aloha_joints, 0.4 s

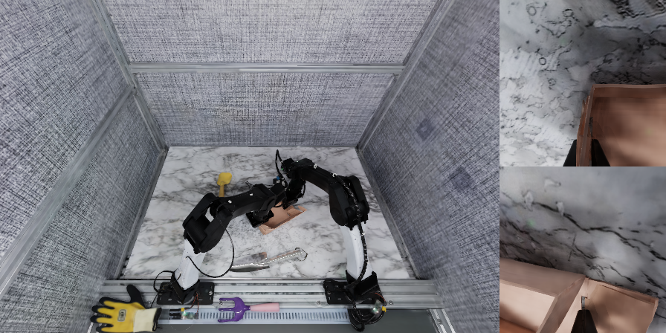R joints 24 129 99 -66 -18 -9, 346 -92 15, -22 24 -95, 48 -82 -31, 0. L joints -48 118 84 -57 -7 -78, 268 37 22, 9 8 -99, 50 -87 -3, 9. Camera -124 72 881, 64 0 -77, 0 -100 0
[-0.834, 2.051, 1.468, -0.994, -0.123, -1.363, 0.10, 0.417, 2.247, 1.729, -1.153, -0.315, -0.151, 0.00]

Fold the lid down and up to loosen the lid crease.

[-0.834, 2.045, 1.467, -0.989, -0.127, -1.361, 0.09, 0.411, 2.244, 1.742, -1.162, -0.297, -0.136, 0.00]
